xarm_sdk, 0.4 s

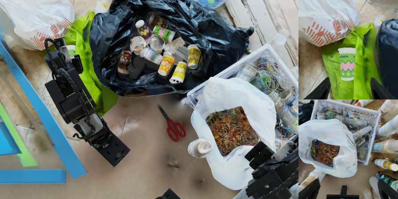R 278 -238 463, 46 2 -89, 1 -100 -2, 93. L 125 513 154, 39 58 -71, 83 -55 1, 64. Camera -14 -51 1495, 17 17 -97, 69 -72 0
right.set_servo_cartesian([277.7, -238.5, 463.3, -179.0, -27.1, 0.2])
right.set_gripper_position(850)
left.set_servo_cartesian([124.7, 512.8, 154.0, 179.1, -44.8, 57.3])
left.set_gripper_position(581)

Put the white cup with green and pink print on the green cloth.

right.set_servo_cartesian([277.7, -238.5, 463.4, -179.0, -27.1, 0.2])
left.set_servo_cartesian([124.0, 516.8, 158.7, 179.7, -45.5, 56.9])
left.set_gripper_position(582)
